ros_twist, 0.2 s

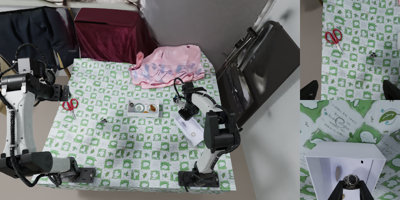R 318 -270 60, 2 -6 -100, 64 -77 6, 25. L 279 355 297, 45 -1 -89, 2 -100 2, 94. Camera -148 -49 932, 55 0 -83, 3 -100 3

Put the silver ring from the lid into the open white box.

right_twist: {linear: {x: 0.045, y: 0.118, z: 0.057}, angular: {x: 0.00, y: -0.09, z: 0.13}}
right_gripper: {position: 0.011}
left_twist: {linear: {x: 0.000, y: 0.000, z: 0.000}, angular: {x: 0.00, y: 0.00, z: 0.00}}
left_gripper: {position: 0.094}
